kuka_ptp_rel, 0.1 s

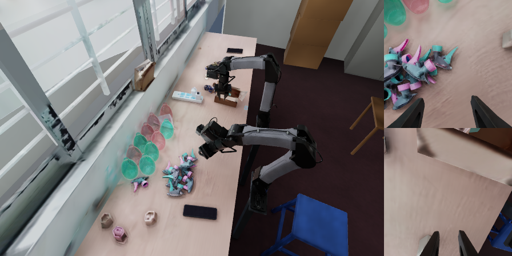R joints -8 95 81 -76 6 70, 288 -281 146, -3 -8 -100, -98 -21 4, 26. L joints -8 68 51 -39 12 19, 298 157 157, 50 -27 -82, -51 -86 -2, 62. Camera 195 756 949, 19 -66 -73, -96 -27 0

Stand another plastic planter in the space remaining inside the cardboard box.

R: PTP_REL {A1 5.12, A2 0.94, A3 0.15, A4 1.42, A5 -0.04, A6 -0.34}
R: GRIP(26.0)
L: PTP_REL {A1 -0.27, A2 0.07, A3 0.03, A4 0.10, A5 -0.14, A6 -0.22}
L: GRIP(62.6)
